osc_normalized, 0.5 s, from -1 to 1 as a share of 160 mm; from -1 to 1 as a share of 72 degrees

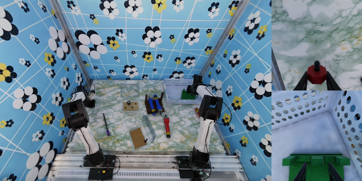R 573 -444 53, 52 -20 -83, -36 -93 0, 39. L 404 452 44, 26 -4 -96, -18 -98 0, 29. Camera -124 65 896, 64 1 -77, 1 -100 0

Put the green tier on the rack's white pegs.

[0.017, -0.006, -0.065, 0.000, 0.000, 0.000, 0.18, 0.000, 0.000, 0.000, 0.000, 0.000, 0.000, 1.00]
